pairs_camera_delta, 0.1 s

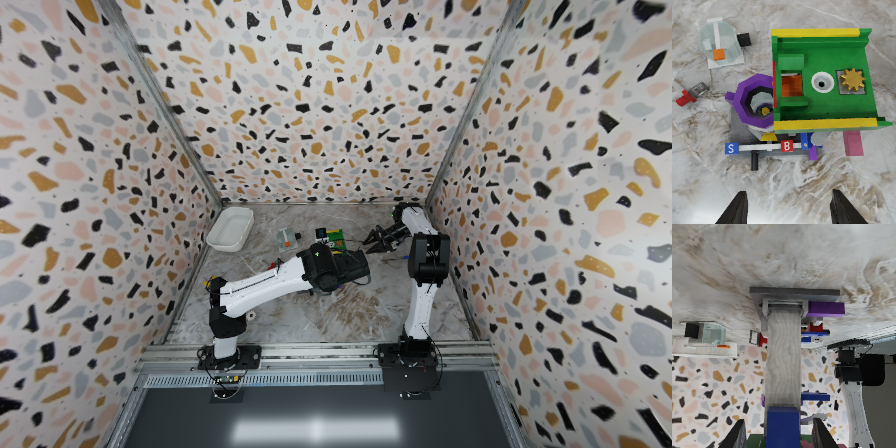R 127 96 897, -80 50 34, 22 76 -61, 40. L -37 124 703, -10 -3 99, 98 -15 10, 51. Camera 898, 1 -64 -77

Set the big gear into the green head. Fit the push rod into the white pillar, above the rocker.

R: position x=+40 y=+7 z=+24 rotation rx=+2.0 ry=+8.8 rz=-7.4 grip=-8 | L: position x=-15 y=+7 z=-13 rotation rx=-9.8 ry=+5.3 rz=+1.8 grip=+5
